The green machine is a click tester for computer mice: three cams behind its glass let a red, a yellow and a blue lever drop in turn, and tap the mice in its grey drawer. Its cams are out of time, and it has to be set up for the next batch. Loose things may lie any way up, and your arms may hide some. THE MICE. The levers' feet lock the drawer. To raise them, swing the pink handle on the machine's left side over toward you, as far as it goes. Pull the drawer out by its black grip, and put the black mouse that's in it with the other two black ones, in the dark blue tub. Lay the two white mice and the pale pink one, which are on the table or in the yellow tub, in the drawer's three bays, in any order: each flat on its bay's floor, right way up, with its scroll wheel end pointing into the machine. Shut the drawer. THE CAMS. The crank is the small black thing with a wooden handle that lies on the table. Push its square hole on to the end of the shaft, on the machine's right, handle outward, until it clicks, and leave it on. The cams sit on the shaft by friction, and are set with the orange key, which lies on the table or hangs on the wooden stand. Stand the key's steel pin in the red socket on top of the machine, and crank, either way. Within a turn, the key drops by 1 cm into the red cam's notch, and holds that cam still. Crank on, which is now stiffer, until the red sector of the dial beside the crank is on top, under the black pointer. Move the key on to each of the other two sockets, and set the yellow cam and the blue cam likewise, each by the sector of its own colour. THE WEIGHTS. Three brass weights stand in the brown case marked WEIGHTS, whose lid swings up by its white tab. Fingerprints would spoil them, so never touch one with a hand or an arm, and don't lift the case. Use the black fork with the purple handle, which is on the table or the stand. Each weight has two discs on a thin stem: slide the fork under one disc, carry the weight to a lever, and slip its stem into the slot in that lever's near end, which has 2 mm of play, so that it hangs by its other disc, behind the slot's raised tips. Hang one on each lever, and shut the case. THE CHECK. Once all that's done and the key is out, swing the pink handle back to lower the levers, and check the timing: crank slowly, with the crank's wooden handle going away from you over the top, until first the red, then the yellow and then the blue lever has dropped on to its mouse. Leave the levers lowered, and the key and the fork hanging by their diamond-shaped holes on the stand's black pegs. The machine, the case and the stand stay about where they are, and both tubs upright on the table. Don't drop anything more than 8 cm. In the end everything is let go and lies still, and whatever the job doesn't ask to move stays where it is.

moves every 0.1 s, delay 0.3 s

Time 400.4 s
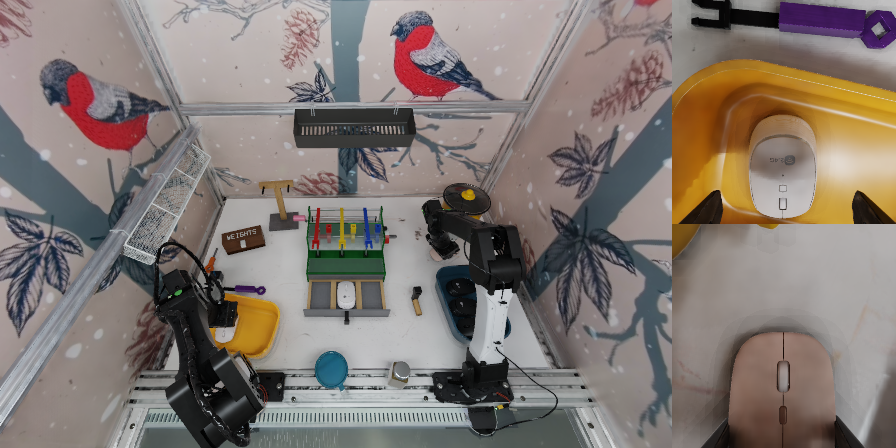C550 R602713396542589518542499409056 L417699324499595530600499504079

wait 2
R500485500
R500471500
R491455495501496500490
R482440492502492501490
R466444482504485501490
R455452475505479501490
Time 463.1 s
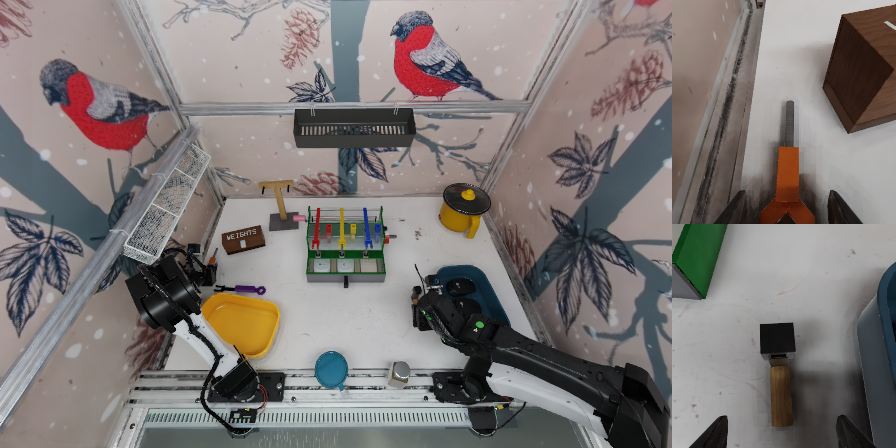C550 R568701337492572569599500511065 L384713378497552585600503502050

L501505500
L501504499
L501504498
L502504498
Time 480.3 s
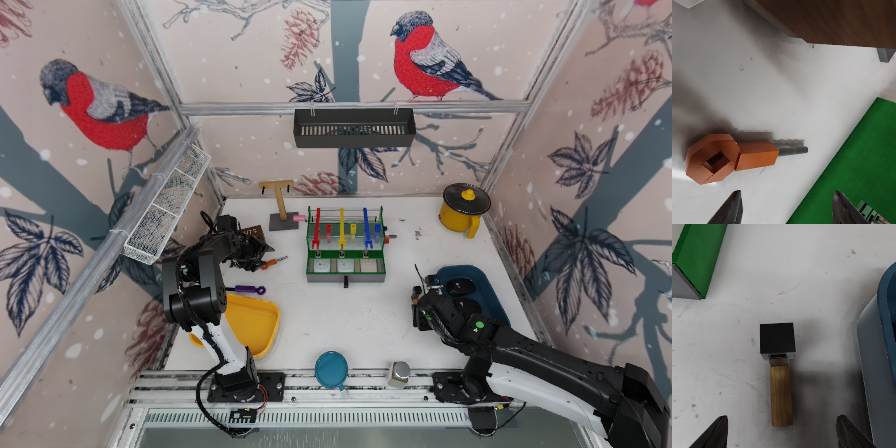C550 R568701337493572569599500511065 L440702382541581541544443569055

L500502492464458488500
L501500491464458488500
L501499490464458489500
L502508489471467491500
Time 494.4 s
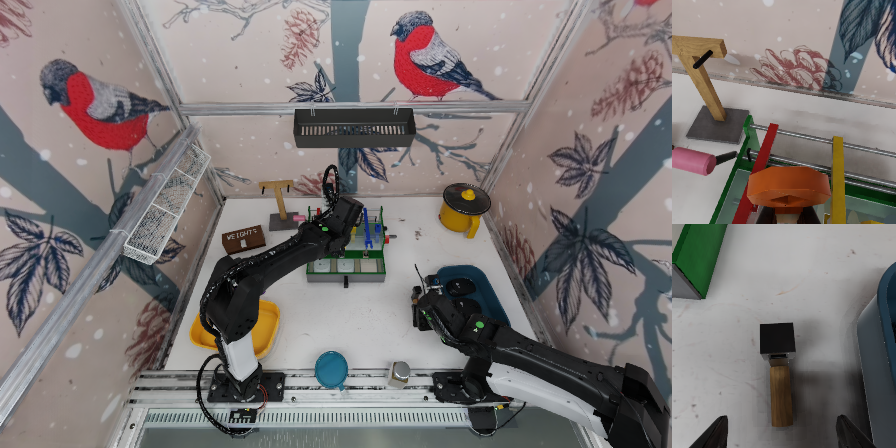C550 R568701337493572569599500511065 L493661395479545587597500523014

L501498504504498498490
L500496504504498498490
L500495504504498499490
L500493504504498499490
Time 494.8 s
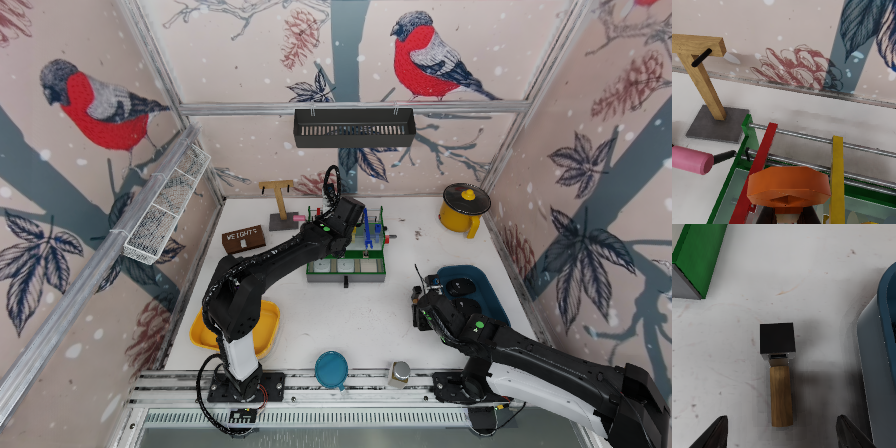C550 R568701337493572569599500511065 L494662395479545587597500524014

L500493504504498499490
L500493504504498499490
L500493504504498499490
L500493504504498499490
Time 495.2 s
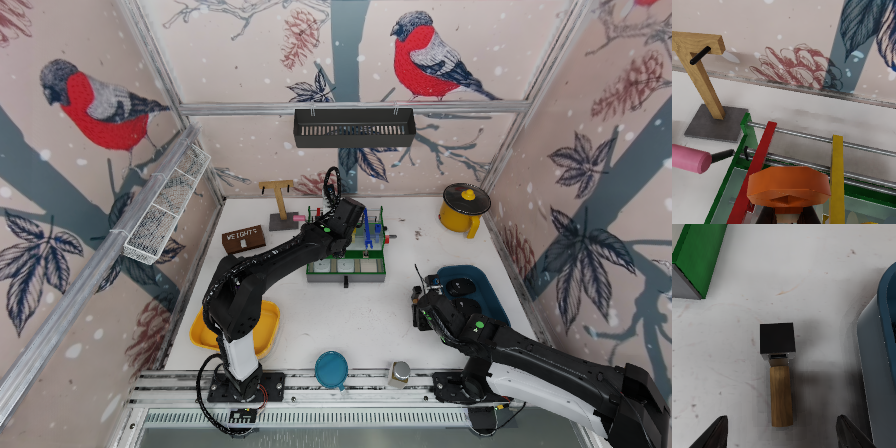C550 R568701337493572569599500511065 L494662396479545587597499524014

L500492504504498499490
L499493504504498499490
L499493503504499499490
L500493502503499499490
L499494502
L499493502
L499493502
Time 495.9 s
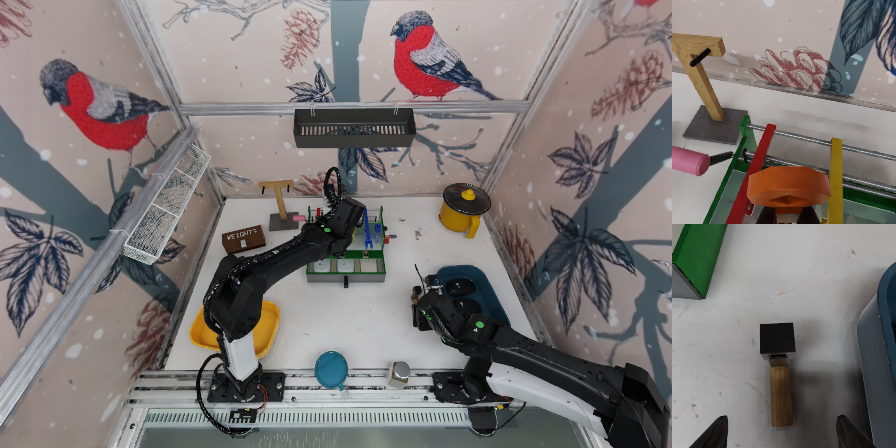C550 R568701337493572569599500511065 L494662396479544587597499524014

L499493502
L499493502
L499493502
L499493502
L499494502
L500494502
L500495501
L500495501
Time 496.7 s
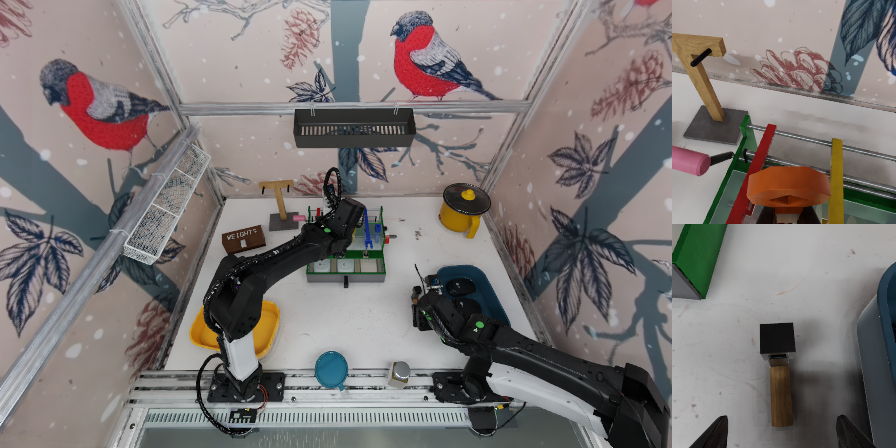C550 R568701337493572569599500511065 L494662396478544587597499525014

L500495501
L500496501
L500496501
L500496501
L500496501
L500496501
L500496501
L500496501
L500497501
L500497501
L500497501
L500497500
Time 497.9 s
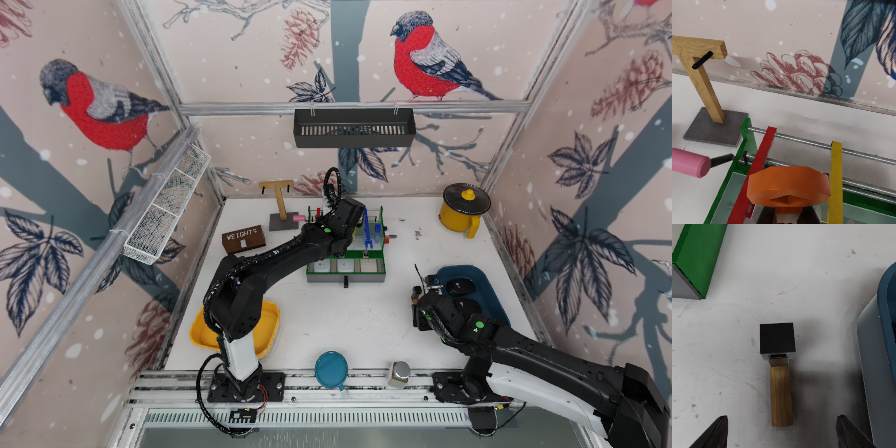C550 R568701337493572569599500511065 L494661396478543588597498525014

L500497501
L500497500
L500497500
L500497500
L500497500
L500497500
L500497500
L500497500
L500498500
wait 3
L499504500
L499508500
L499512501
L498517500
L498523499
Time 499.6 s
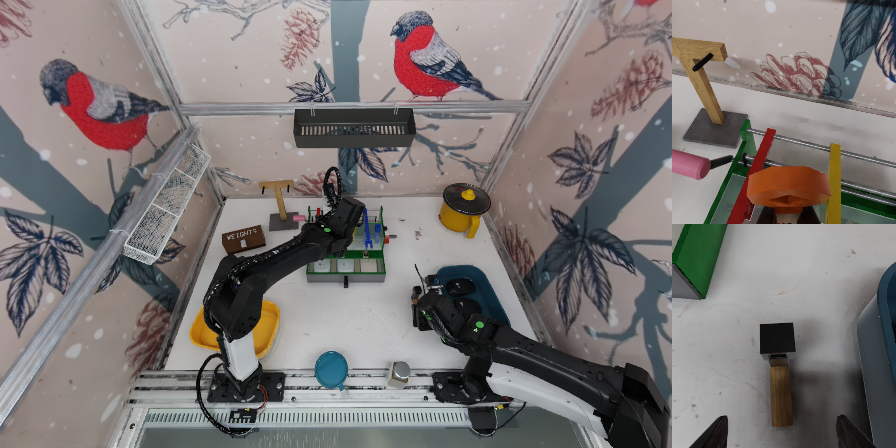C550 R568701337493572569599500511065 L494660397478542588597497525014

L498524499
L499523500
L499522500
L499522500
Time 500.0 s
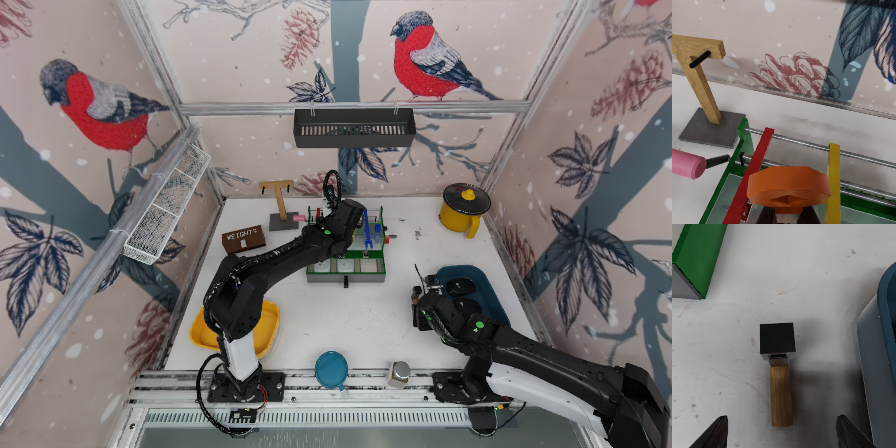C550 R568701337493572569599500511065 L494663397479542588597496525014

L499525499497500502490
L499528499496501503490
L499529498496501503490
L499529498495501504490
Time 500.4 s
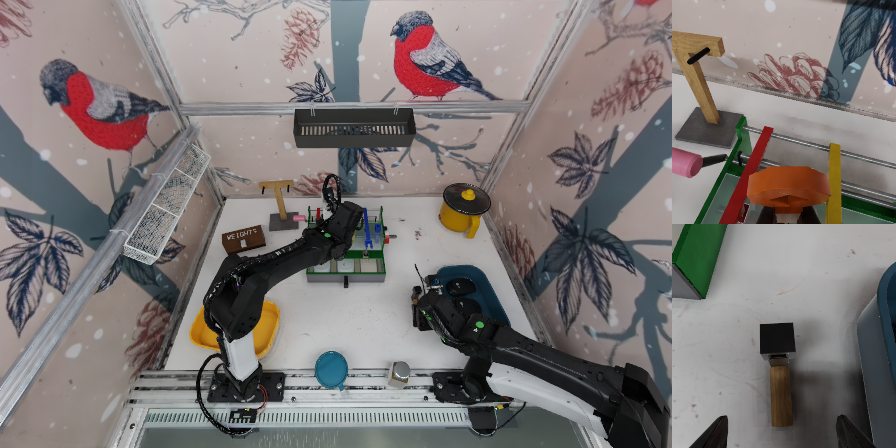C550 R568701337493572569599500511065 L494663397479539589596493526014

L500529497494502504490
L500529497493502505490
L500529497493502505490
L499529497493502505490
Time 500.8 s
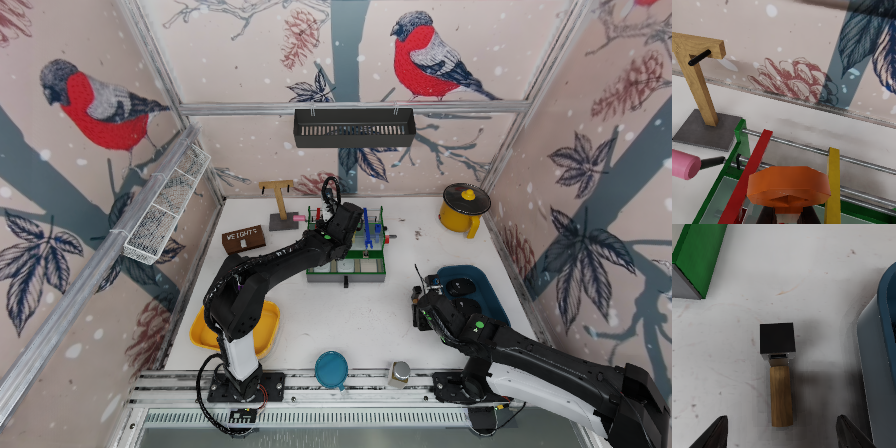C550 R568701337493572569599500511065 L494663397479538590596492526014

L499529497493502505490
L499529497493502505490
L500529496493502505490
L500529496493502505490
L500528496492502505490
L499529496492502505490
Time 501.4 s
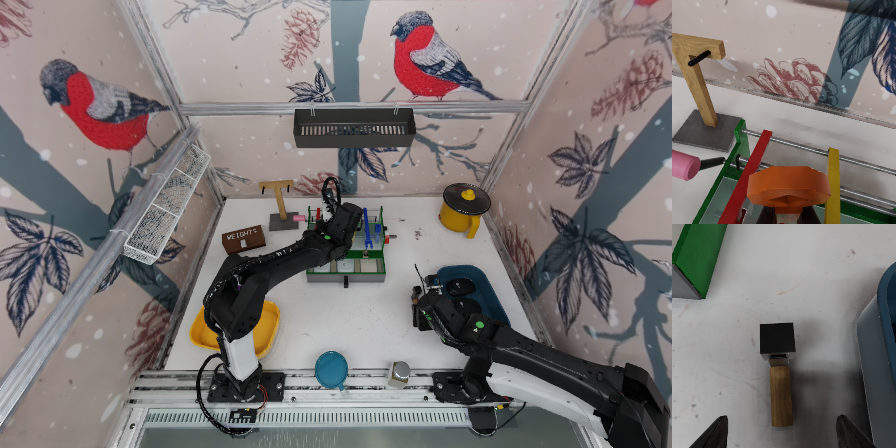C550 R568701337493572569599500511065 L494663398479537590596492526014

L499529496492502505490
L499529496492502505490
L500500500500500500490
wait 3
L500499500498500501490
L500494498495501503490
L499489497492501505490
L500487496492502505490
L500489497495501503490
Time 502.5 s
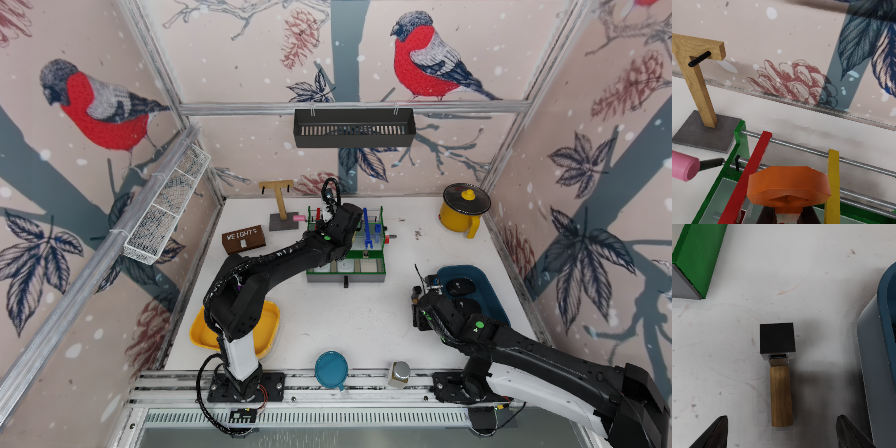C550 R568701337493572569599500511065 L494663397478537590596493526014

L500495498497501501490
L500497499
L502494500
L503492501
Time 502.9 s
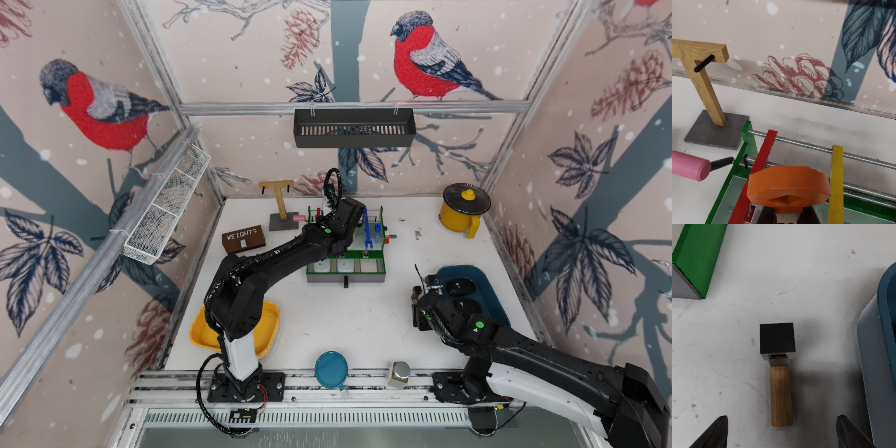C550 R568701337493572569599500511065 L493662396477543587597500526013

L503492502
L502491502502500498490
L503491502502500497490
L503491502502500497490
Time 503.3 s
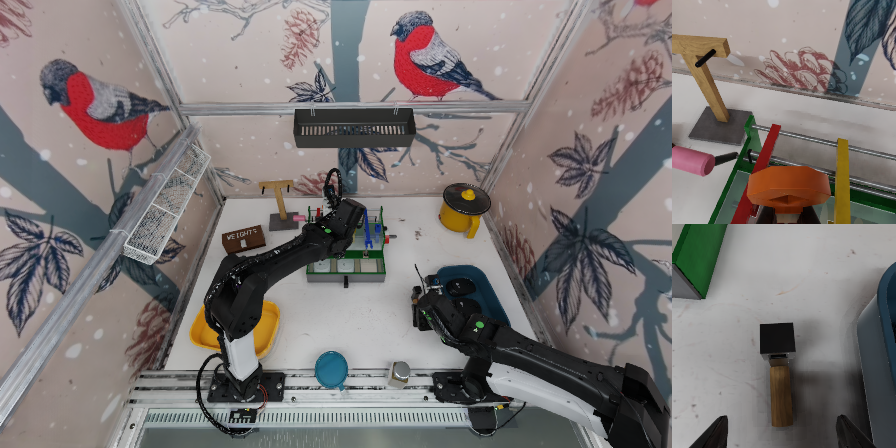C550 R568701337493572569599500511065 L493663396476544587597501526014

L502491502502500497490
L502491503502500497490
L503491502502500497490
L503491502502500497490
L503490502502500497490
L503490503502500497490
L503490503502500497490
L503490503503500497490
L503490503503500497490
L503490503503500497490
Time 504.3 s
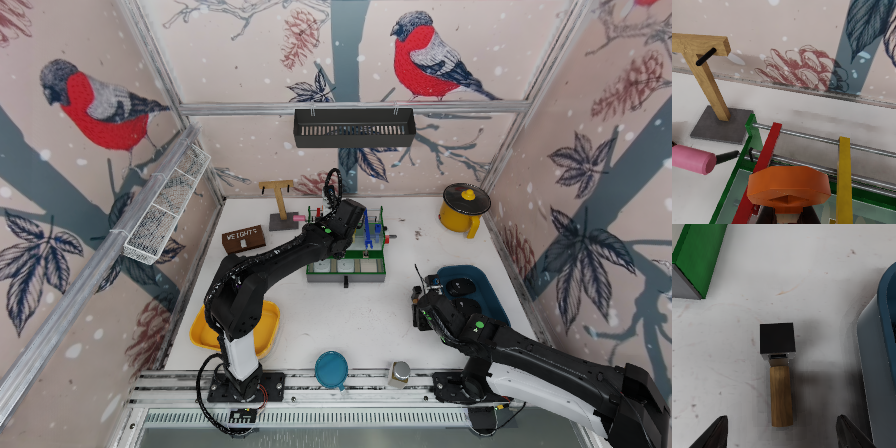C550 R568701337493572569599500511065 L493663396476544587597502526013

L503490503503500497490
L503490503503500497490
L503490503503500497490
L502490503503500497490
L502491503502500497490
L502494502
L502495501
L502498500
hold
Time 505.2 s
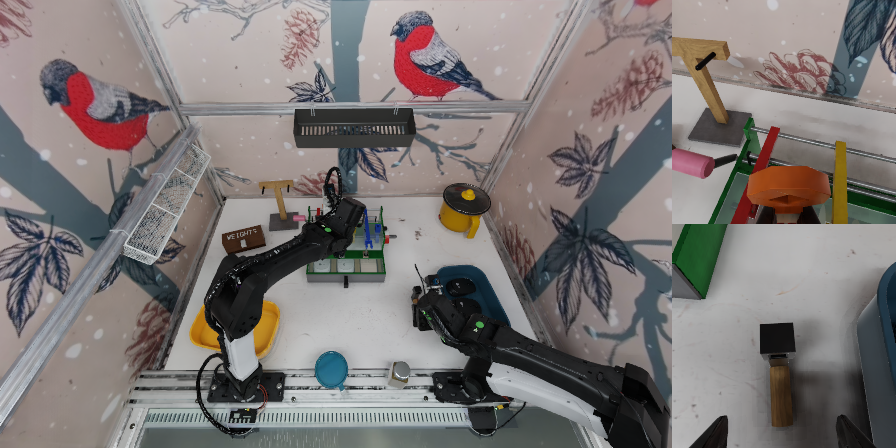C550 R568701337493572569599500511065 L493661396477543587597500526013

hold
hold
hold
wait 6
L499504500
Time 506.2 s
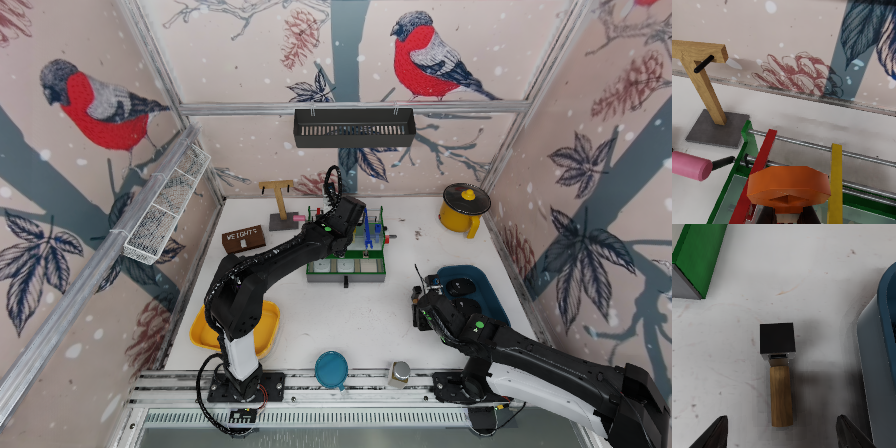C550 R568701337493572569599500511065 L494660397477543587597499525013

L499508500
L499513500
L500517500
L500522499
L500523499
L499521500
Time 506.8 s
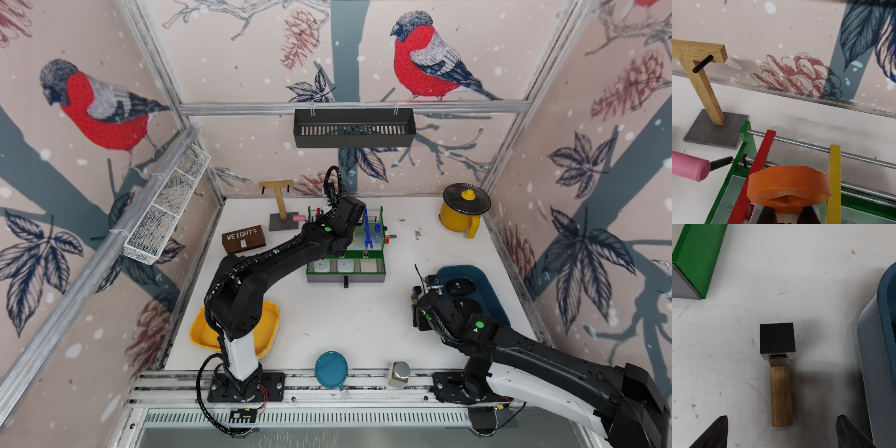C550 R568701337493572569599500511065 L494662397478543588597498525013

L499519500
L500522499
L502524499
L502527499497502501490
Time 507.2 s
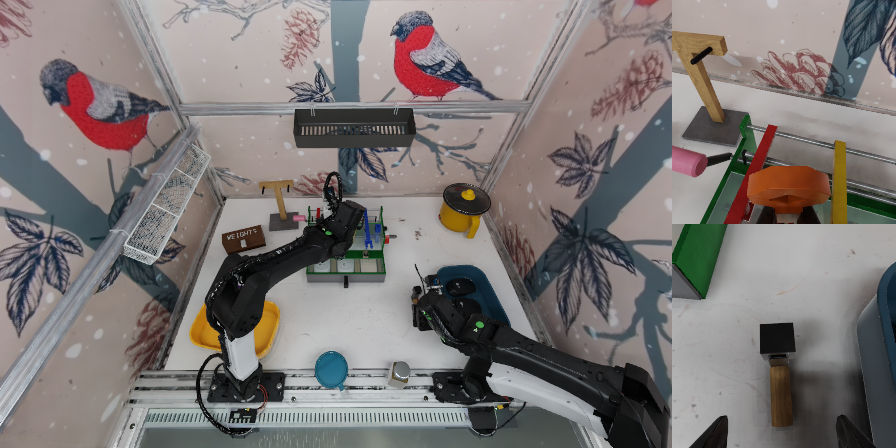C550 R568701337493572569599500511065 L493664397477541588596498527013

L502528499497503501490
L502528499496503501490
L502528500495503501490
L502528500494504501490
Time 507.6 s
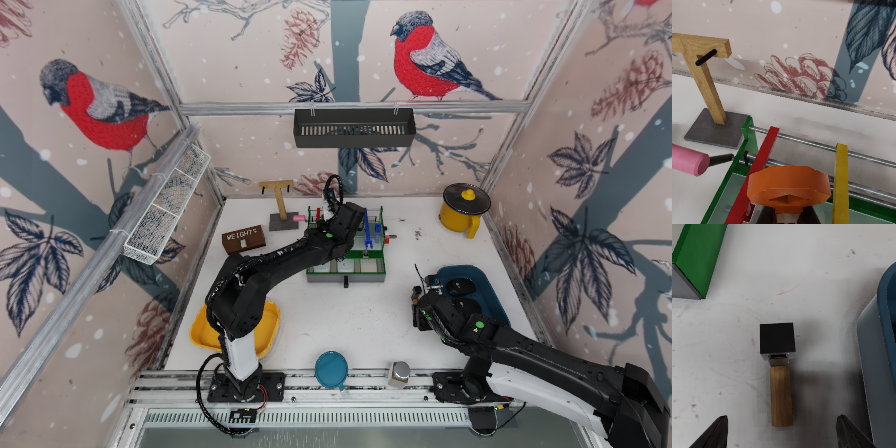C550 R568701337493572569599500511065 L493664396475538589596497528013

L502528500494504501490
L502528500494504501490
L502528500494504501490
L502528500494504501490
L502528500494504501490
L502528500494504501490
L502528500494504501490
L502528500494504501490
L502528500494504501490
L502528500494503501490
L500500500500500500490
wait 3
L501497500498501500490
L501490501495502501490
L500486500494502501490
L498492500495501502490
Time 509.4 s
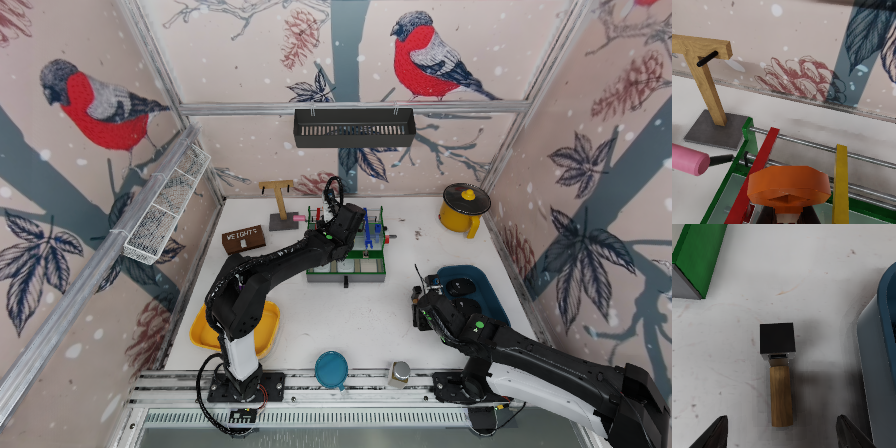C550 R568701337493572569599500511065 L493664396475538589596497528013

L495502498495500502490
L494508497496500503490
L495506498497500502490
L495504499
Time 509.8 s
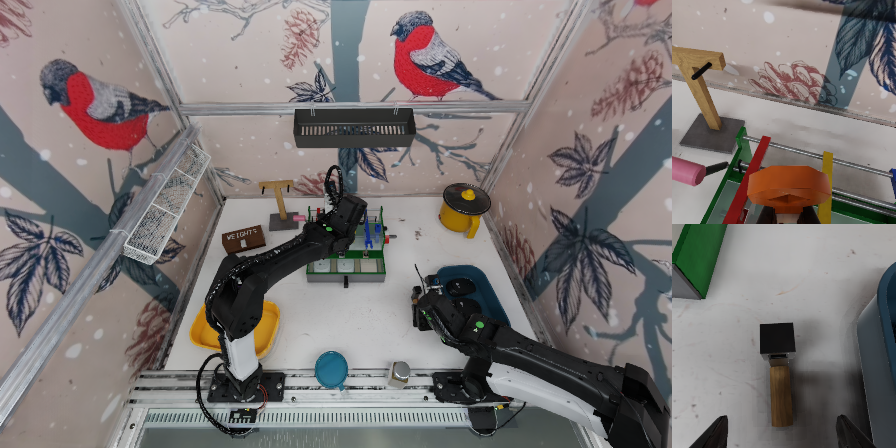C550 R568701337493572569599500511065 L495659397478541589597497526013

L495503499
L495503500
L495502500
L495502500
